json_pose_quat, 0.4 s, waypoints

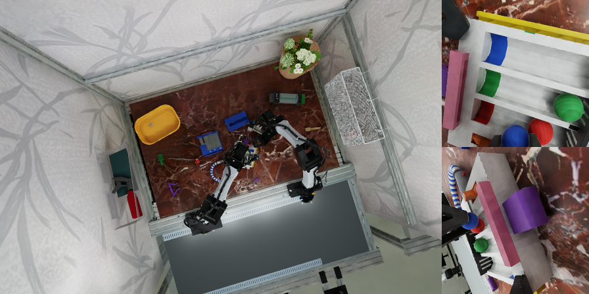R 305 -94 39, -36 68 -63, 29 -56 -77, 0. L 276 6 50, 12 -28 -95, -96 22 -18, 20. Camera 285 116 1378, 5 -1 -100, -27 -96 0
{"right": {"position": [0.305, -0.094, 0.039], "rotation": [0.415, -0.878, -0.216, 0.102], "gripper": 0.000}, "left": {"position": [0.276, 0.006, 0.050], "rotation": [0.041, 0.605, -0.781, 0.149], "gripper": 0.020}}

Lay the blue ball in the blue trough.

{"right": {"position": [0.306, -0.094, 0.037], "rotation": [0.411, -0.879, -0.218, 0.102]}, "left": {"position": [0.286, 0.012, 0.071], "rotation": [0.020, 0.603, -0.779, 0.172], "gripper": 0.000}}
